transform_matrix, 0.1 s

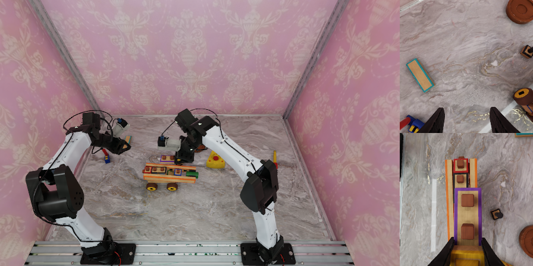R 308 43 203, 0 50 -86, 100 -3 -1, 31. L 420 306 151, 43 -38 -82, -60 -80 6, 55. Camera -114 -57 872, 64 1 -77, 0 -100 -1
right matrix: 0.027 1.000 0.004 0.308 0.863 -0.025 0.504 0.043 0.504 -0.010 -0.863 0.203; gripper: 0.031
left matrix: 0.678 -0.596 0.431 0.420 -0.464 -0.801 -0.378 0.306 0.571 0.056 -0.819 0.151; gripper: 0.055

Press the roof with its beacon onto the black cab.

right matrix: 0.036 0.999 0.020 0.312 0.863 -0.041 0.503 0.068 0.504 -0.001 -0.864 0.191; gripper: 0.021
left matrix: 0.678 -0.596 0.432 0.420 -0.464 -0.801 -0.378 0.306 0.571 0.056 -0.819 0.151
